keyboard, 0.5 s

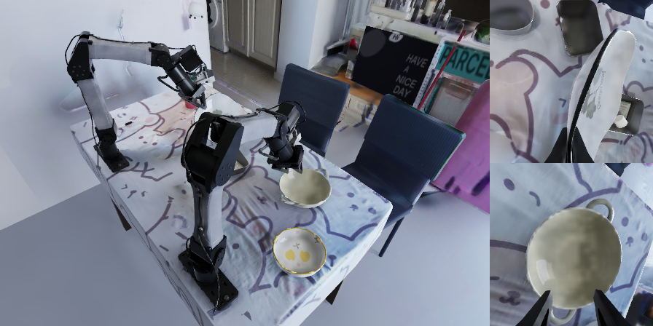R 158 665 711, 44 89 16, 85 -34 -40, 44. L -160 616 1017, 48 87 10, 66 -28 -69, 5. Camera 791, 0 67 74, 100 0 0

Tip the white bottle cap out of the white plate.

R> x1 L> a54 f52 w46 k22 q3 l6 x5
